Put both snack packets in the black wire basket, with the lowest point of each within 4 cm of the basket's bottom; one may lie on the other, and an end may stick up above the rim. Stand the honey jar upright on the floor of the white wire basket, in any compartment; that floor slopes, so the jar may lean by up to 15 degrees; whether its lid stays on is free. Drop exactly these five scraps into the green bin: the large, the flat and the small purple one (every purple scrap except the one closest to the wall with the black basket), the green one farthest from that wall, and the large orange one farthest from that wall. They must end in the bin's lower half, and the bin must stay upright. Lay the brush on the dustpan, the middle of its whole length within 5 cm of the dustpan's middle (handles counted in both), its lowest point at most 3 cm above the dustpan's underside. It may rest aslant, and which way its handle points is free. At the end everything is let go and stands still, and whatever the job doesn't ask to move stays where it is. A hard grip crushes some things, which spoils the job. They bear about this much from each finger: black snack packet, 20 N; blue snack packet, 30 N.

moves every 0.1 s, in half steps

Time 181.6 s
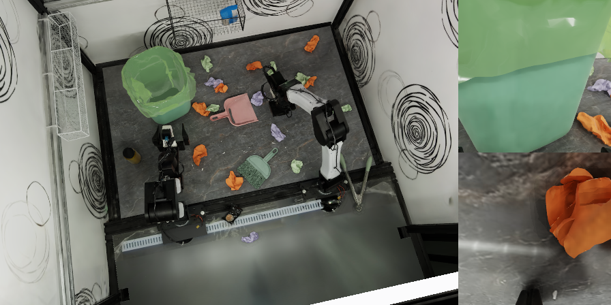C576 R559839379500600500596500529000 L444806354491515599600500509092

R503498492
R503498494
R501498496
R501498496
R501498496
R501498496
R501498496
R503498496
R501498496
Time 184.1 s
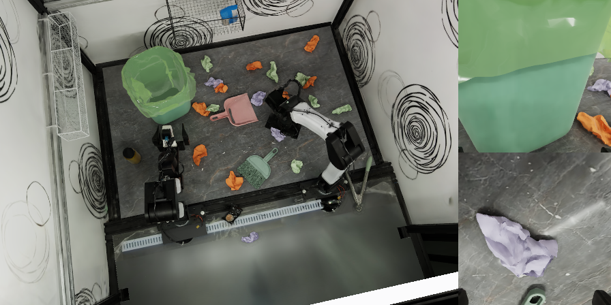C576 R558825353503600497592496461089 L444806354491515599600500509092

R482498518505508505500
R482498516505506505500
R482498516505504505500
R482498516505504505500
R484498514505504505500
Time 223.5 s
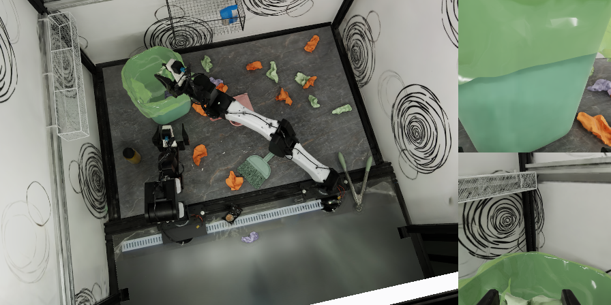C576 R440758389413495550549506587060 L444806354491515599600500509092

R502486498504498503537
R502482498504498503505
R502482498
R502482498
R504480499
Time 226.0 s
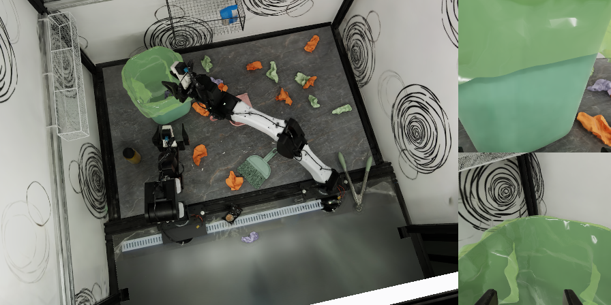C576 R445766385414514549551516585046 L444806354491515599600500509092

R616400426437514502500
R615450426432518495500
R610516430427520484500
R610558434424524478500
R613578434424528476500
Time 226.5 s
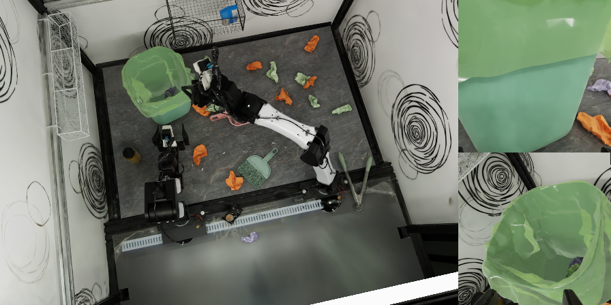C576 R468756371421540547562546564046 L444806354491515599600500509092

R620572433428532477500
R624562429434536479500
R626556430438540480500
R628562430442544478500
R628572430443546476500
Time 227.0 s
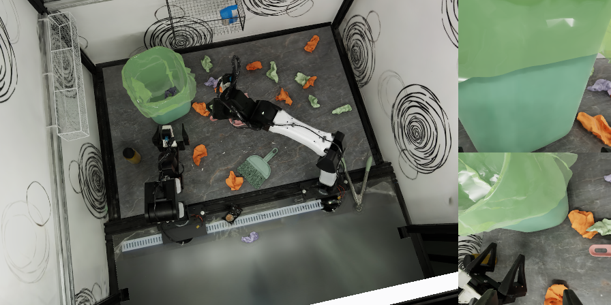C576 R490771359440569540580554527046 L444806354491515599600500509092

R632582432447550473500
R634586433449552471500
R636588433454554470500
R636588433458556468500
R638588435462558465500
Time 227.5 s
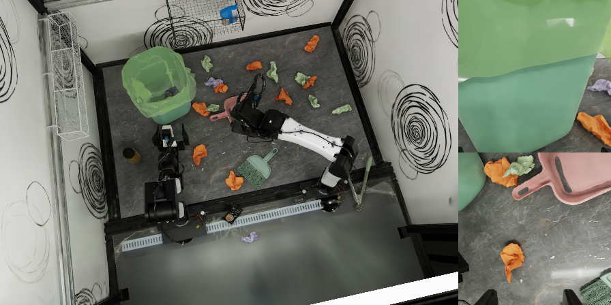C576 R512790346467590529591539485046 L444806354491515599600500509092

R638588435466560463500
R641590438471562460500
R643590438473562456500
R639586441479562457500
R634582445485560458500
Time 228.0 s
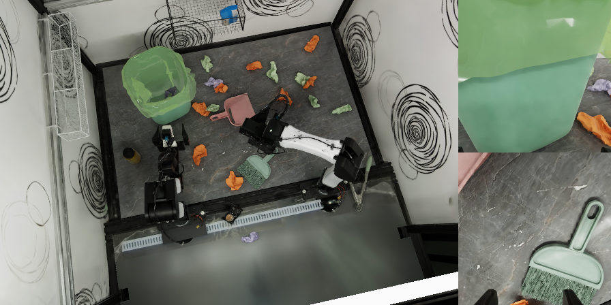C576 R535809335498599516585510448046 L444806354491515599600500509092

R619568453491554461500
R608554460495546463500
R559530481500532482500
R519516496503518496500
R506504503504508501500
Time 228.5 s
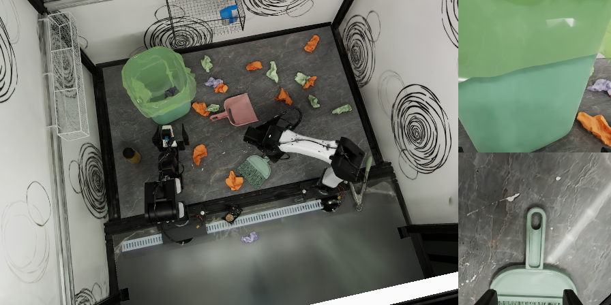C576 R545818330511599512572500430046 L444806354491515599600500509092

R508502501
R517502496501502494500
R523500495499502492500
R525502495499502490500
R525502493499502490500
R525500493499502490500
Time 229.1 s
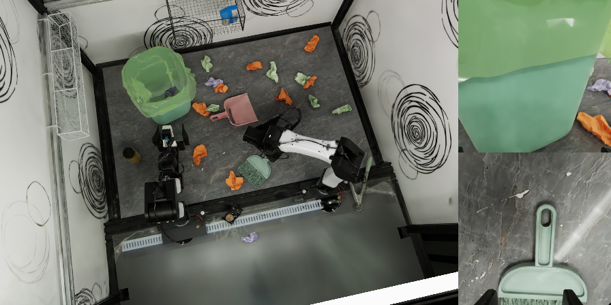C576 R543818331509599513571503430046 L444806354491515599600500509092

R525500493499502490500
R525500493499500490500
R525500493499500490500
R525500493499500490500
R525500493499500490500
R525500493499500490500
R534544486498502486507
R543588479498502482507
R537608483498502484505
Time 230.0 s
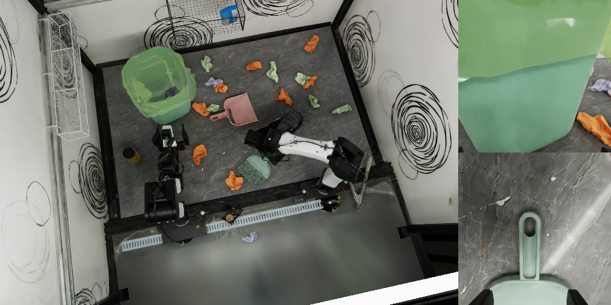C576 R548825328514598511570497429052 L444806354491515599600500509092

R515602494499502490500
R495578505
R493562509
R495536507504500503492
R499518506504500501492
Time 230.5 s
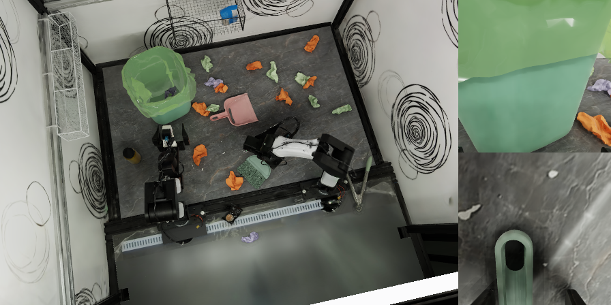C576 R548838328515598511570497429048 L444806354491515599600500509092

R503506504502500498460
R510506503501500496460
R512506502501500494472
R512506502501500494479
R512504500501500494479
R512506500501500494479
R514504500501500494490
R514504500501500494490
R514502500501500494490
R512502500501500494490
R514462500501500494490
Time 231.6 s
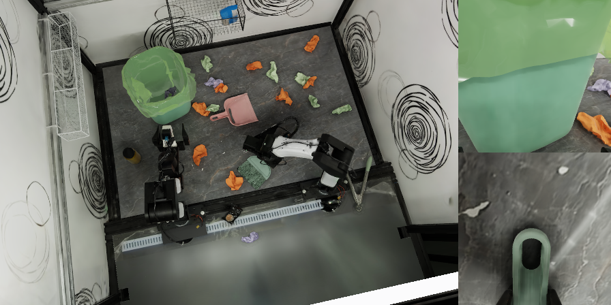C576 R547838328514598511570498429022 L444806354491515599600500509092

R514422500
R512380502
R512354502
R512402500501500496490
R517460494497500494490
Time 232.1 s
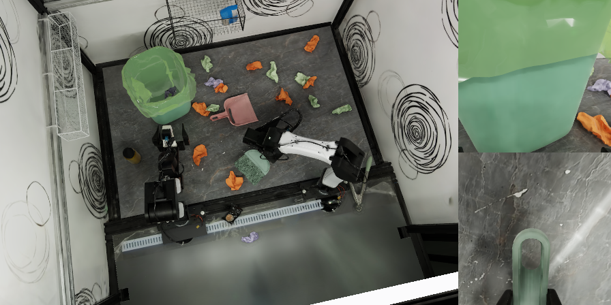C576 R543819330509599514570504429022 L444806354491515599600500509092

R523500493495500489490
R519506494497500492490
R517506494497500492490
R517506494497500492490
R517506494497500492490
R517506494497500492490
R517506494497500492490
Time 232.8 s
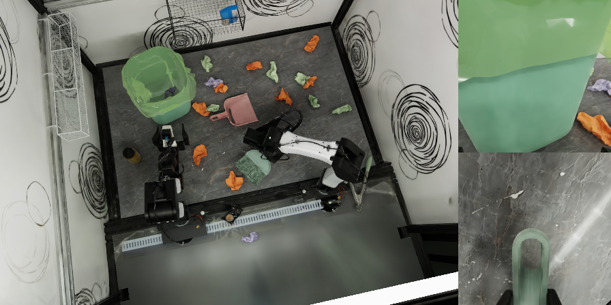C576 R544818330510599513570502429022 L444806354491515599600500509092

R515506496497500492490
R512506498497500494490
R508504499
R506504499
R504504499
R504504501
R504502501
R504502501
R504502501
R504502501
R502502500
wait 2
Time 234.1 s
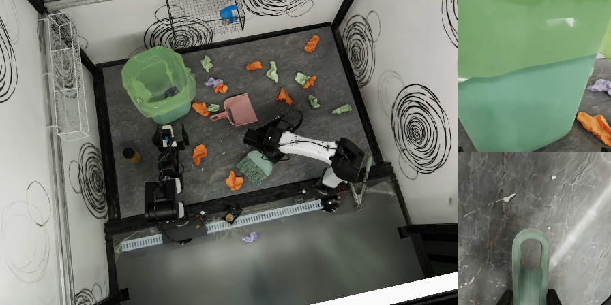C576 R546819329513598512570500429022 L444806354491515599600500509092

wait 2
R483490506492476501490
R462476513485452504490
R447466519479434507490
R439460522476426511490
R445462521478420511490
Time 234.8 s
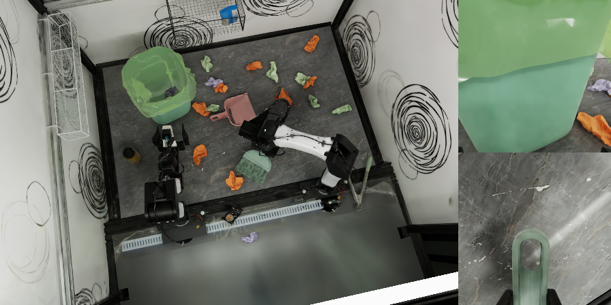C576 R539815333509599507587495451022 L444806354491515599600500509092

R447466519478418511490
R447468521480416514490
R445470523482414516490
R442472525486414518490
R442474525487414521490
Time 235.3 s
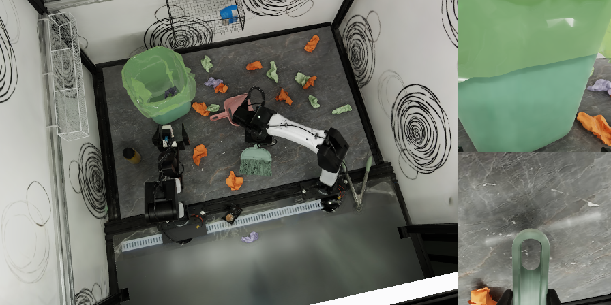C576 R530811339502600499600498498022 L444806354491515599600500509092

R442476529489414523490
R442478531491414525490
R441480535494414528490
R441480535496416528490
R441482535498416530490
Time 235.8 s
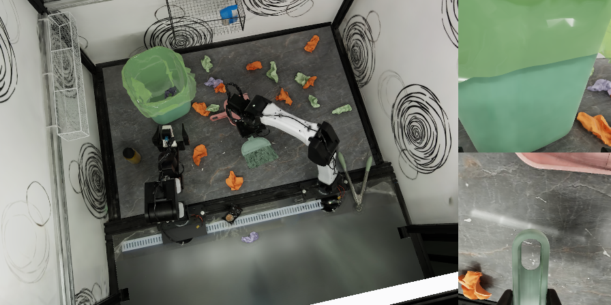C576 R521809346494600493589508545022 L444806354491515599600500509092

R441482537500416532490
R441486539502414533490
R440486541504414535490
R440488543506416535490
R440488543507416537490
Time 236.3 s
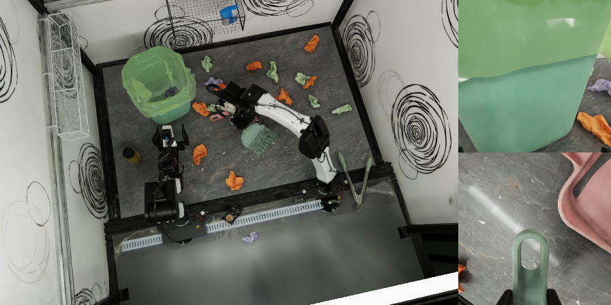C576 R513809355485598489556518581022 L444806354491515599600500509092

R442488545509416538490
R442488545511416538490
R444490545513418538490
R446490545515418540490
R448494546517418541490
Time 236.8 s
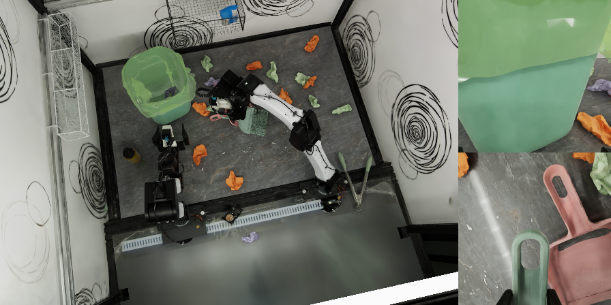C576 R505811365475596486510517598022 L444806354491515599600500509092

R447498548519418541490
R445520551521422541490
R443538553523426543490
R453558534518444535490
R458566525514462530490
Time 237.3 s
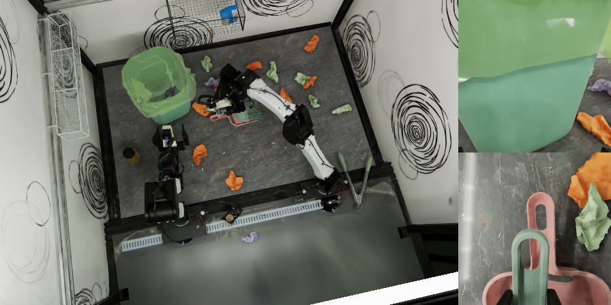C576 R501822374468593483470507595022 L444806354491515599600500509092

R466554512509476525490
R469542508505486523490
R469506506506492519490
R473484505504496515490
R475474503504498513490
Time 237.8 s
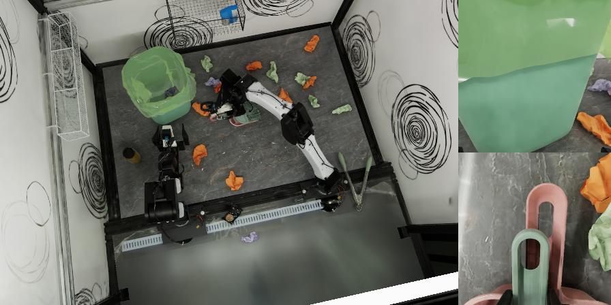C576 R500830374468593482464506593022 L444806354491515599600500509092

R475474505504498515490
R477474507504498515490
R479474509504500513490
R477474509504500513490
R477474509504500515490
R477474509504498515490
R479476509504498513490
R477474509504498513490
R477474509504500515490
R477474509504500515490
R479474509504500513490
R477474507504498513490
R479476507504498513514
R479474509504498515511
R479474509504500515509
R479474509504500513500
R477476507502498512500
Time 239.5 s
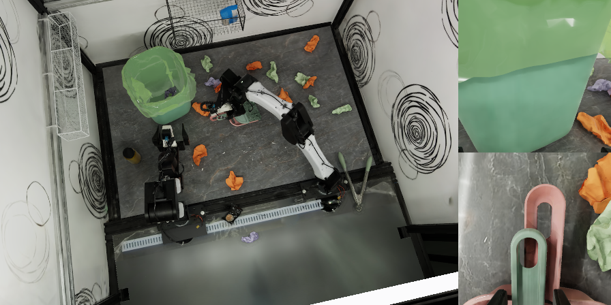C576 R500830374467593482464505593032 L444806354491515599600500509092

R479476505502498512500
R479474507502498512511
R479476507502500512511
R479476507502500512507
R479478507502498512500
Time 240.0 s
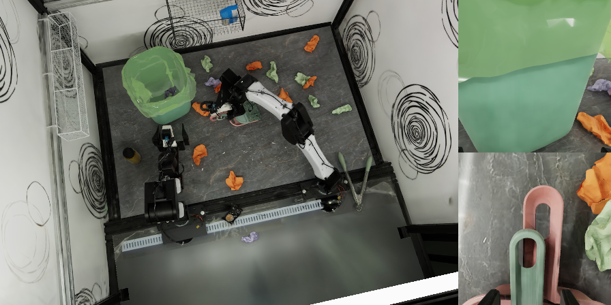C576 R500830374467593482464505593042 L444806354491515599600500509092

R479478507502498512500
R479478507502498512500
R471430508507498521500
R464382511512498530500
R472330514516500532500
R484286516520504535500
R528282532520520529500
R572306548518538518500
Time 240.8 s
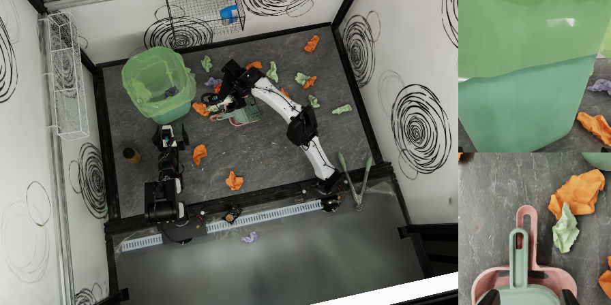C576 R500808377459591491467494594043 L444806354491515599600500509092

R617362562511556508500
R640414569506566499500
R645448563504570497500
R637448564510570499500
R633440562516572504500
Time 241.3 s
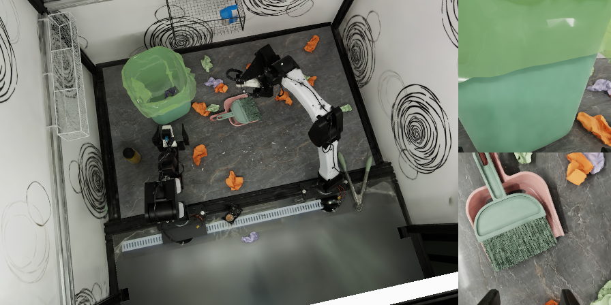C576 R531798388466594507507495600043 L444806354491515599600500509092

R633430562521574507500
R632430554523574507500
R629432547523572507500
R610440537523564507500
R595446531523556507500
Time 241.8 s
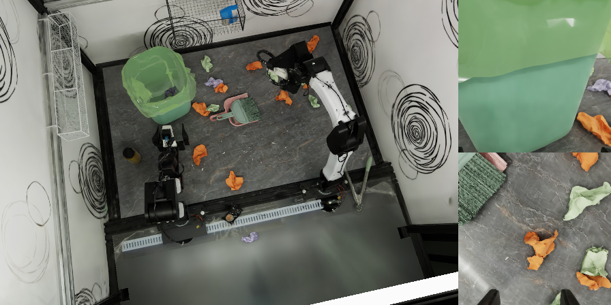C576 R559792394478594525549489586043 L444806354491515599600500509092

R550462517515534506500
R516476504507516505500
R495478505507504505500
R491478505507502507500
R489478507509500507500
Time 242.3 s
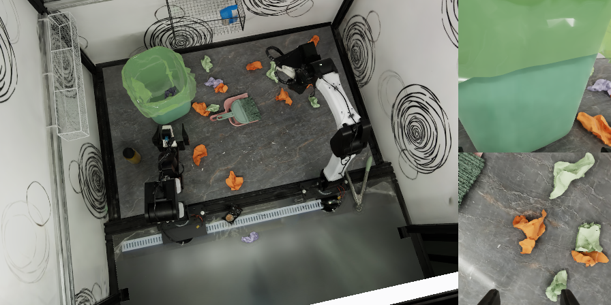C576 R565792394483595527558488581043 L444806354491515599600500509092

R489476509509500507500
R489476509509500507500
R489476509509500507500
R489476511511500508500
R488476513511500508500
R488476513511500508500
R489476511511500508500
R488476513511500508500
R488476513511500508500
R488476513511500508500
R489476511511500508500 L481510475489482491500
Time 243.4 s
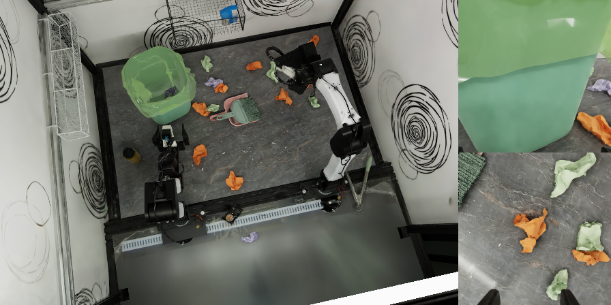C576 R565792394483595526558488581043 L444806354491515598600500509092

R489476511511500508500 L460520448479462479500
R489478511509500507500 L445524428473446474500
R489478509509500507500 L440540420465440473500
R489478509509500507500 L436568417457436474500
R489478509509500507500 L431580412453434476500
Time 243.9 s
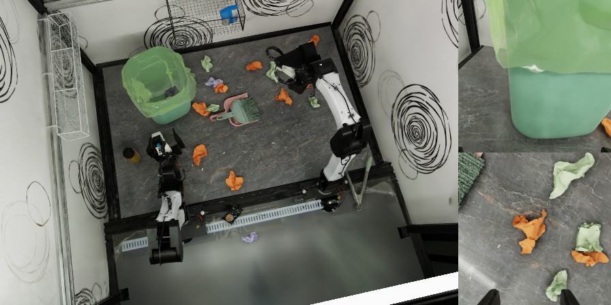C576 R565792394483595527558488581043 L437801345469521593594489534092

R489478509509500507500 L429572412456430480500
R489478509509500507500 L427552412463426487500
R489478507507500507500 L429536412470424496500
R492480503507500505500 L427530408473424503500
R494486501505500505500 L435526411477430509500
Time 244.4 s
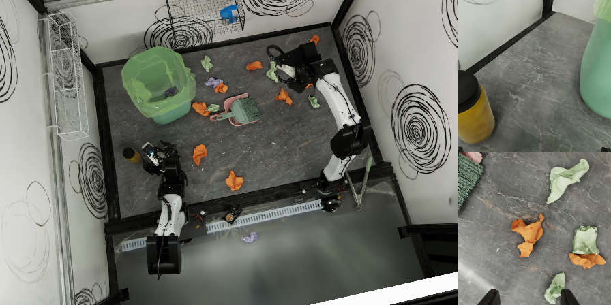C576 R565790395481594529559486580043 L424811329436541565569493572092

R494488501 L442520416482436514500
R496494501 L456512434488450515500
R496496499 L467506447490460515500
R496498499 L478500469497474510500
R496498499 L488496484501486506500
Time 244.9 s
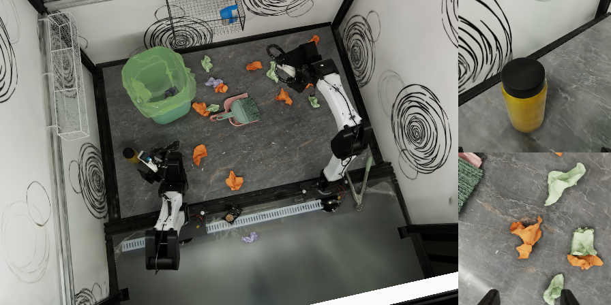C576 R564789395481593531559486580043 L418813320421540546550500587092

R496498499 L491494491501492504500
R496498499 L493494493501494504500
R496498499 L493498491499494504500
R496498499 L493500491497494504500
R496498499 L493500489496494503500
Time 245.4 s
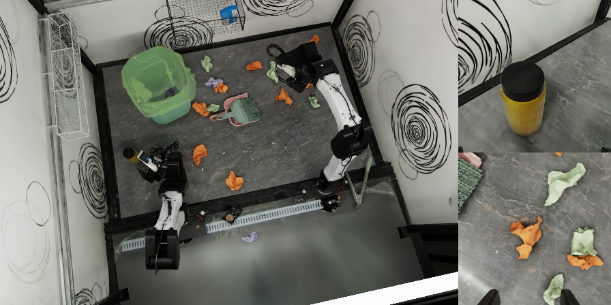C576 R564789395481593531559486580043 L418813321421539546550498587092

R496498497 L493502489496494503500
R496498499 L493502489496494503500
L493502489496494503500
L495500489496494503500
L495500489496494503500
L493500489496494503500
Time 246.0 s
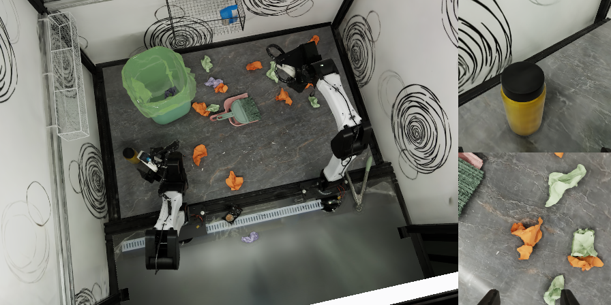C576 R564789395480593531559486580043 L418813321421539546549497587092

L494500487495494505500
L494500487495494505500
L470512496493494505500
L445526505491494505500
L427534517491496505500
L429534533494504503500
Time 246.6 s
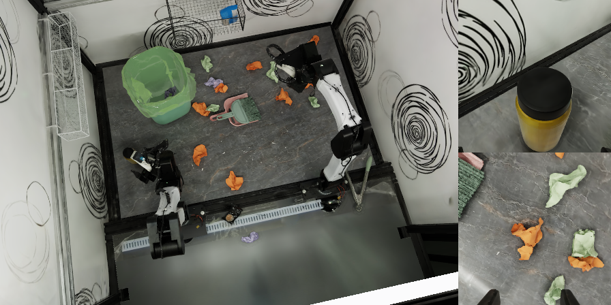C576 R564789395480593531559486580043 L409818320417541538543503590092

L439512551503510504500
L442496557511512506500
L450482558515512508487
L454476557515510508487
L472476543513508508479
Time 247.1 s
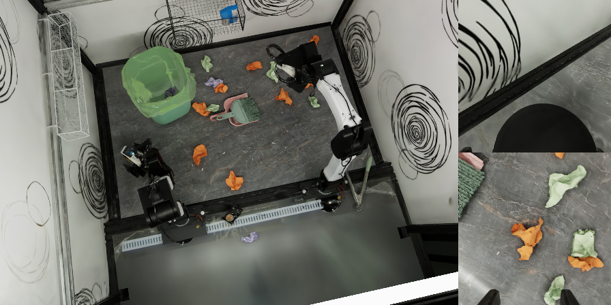C576 R564789395480593531559486580043 L399822326418541540545502589080

L484480528509506507486
L494486515505504505492
L495490507
L495496505
L496498503
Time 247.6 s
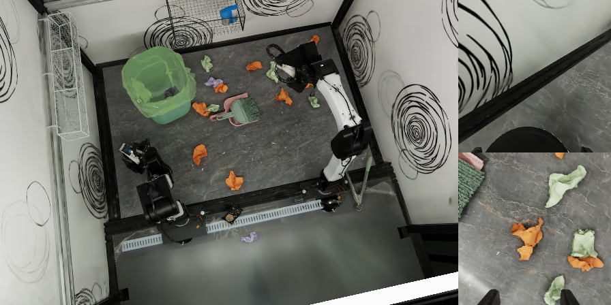C576 R564789395480593531559486580043 L398820330419538544548499588066

L496498503498500502488
L496498501498500502488
L496498501498500502493
L496498501
L496498501
L496498501
